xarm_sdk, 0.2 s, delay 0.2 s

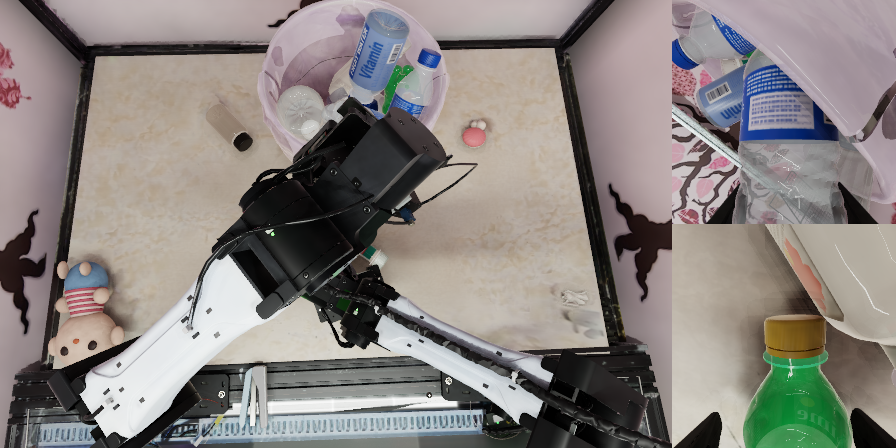R 189 -26 33, 21 8 -97, 30 -95 -2, 85. L 376 -18 347, 83 -4 -55, -40 66 -64, 54. Camera 155 -2 759, 22 -1 -98, -4 -100 1
right.set_servo_cartesian([189.3, -26.1, 32.7, -179.0, -13.1, 17.2])
right.set_gripper_position(790)
left.set_servo_cartesian([376.0, -18.4, 347.3, -130.9, 32.3, -117.4])
left.set_gripper_position(495)

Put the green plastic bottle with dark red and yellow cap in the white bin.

right.set_servo_cartesian([186.6, -31.0, 24.1, -179.5, -12.2, 17.8])
right.set_gripper_position(666)
left.set_servo_cartesian([378.5, -20.0, 344.6, -131.8, 33.1, -118.5])
left.set_gripper_position(122)
